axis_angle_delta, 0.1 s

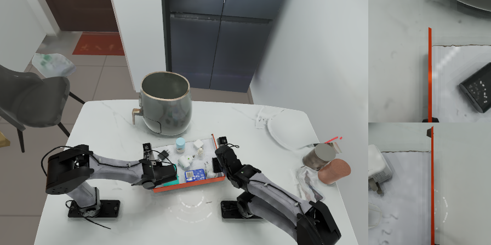R 214 -214 73, 69 11 -72, 17 -98 2, 3. L 187 94 62, 69 12 -72, 18 -98 1, 3. Camera -195 -40 954, 56 -1 -83, 0 -100 2

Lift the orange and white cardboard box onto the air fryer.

right position: 0.5 0.6 1.2; rotation: 0.65 -0.74 0.19 2.3; gripper: 0.0
left position: 0.2 0.4 1.8; rotation: 0.68 -0.65 0.33 1.5; gripper: 0.0
